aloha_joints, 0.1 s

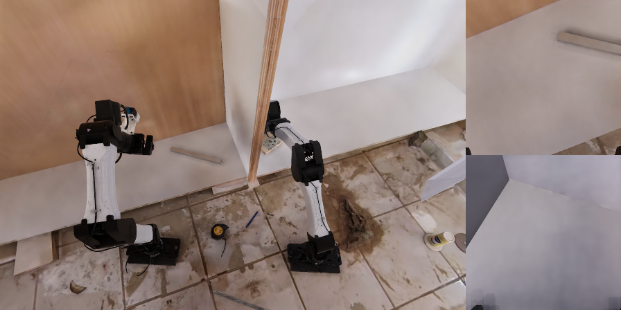R joints 18 142 117 -15 -19 -16, 607 -61 92, 59 52 -62, 66 -75 0, 88. L joints 12 76 97 -84 7 11, 274 347 316, 46 -2 -89, -2 -100 1, 95. Camera -184 4 992, 54 1 -84, 4 -100 1
[0.210, 1.335, 1.691, -1.464, 0.118, 0.193, 1.00, 0.308, 2.484, 2.041, -0.270, -0.324, -0.275, 0.93]

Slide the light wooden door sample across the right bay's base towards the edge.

[0.210, 1.335, 1.691, -1.464, 0.118, 0.193, 1.00, 0.298, 2.423, 1.993, -0.451, -0.286, -0.326, 0.93]
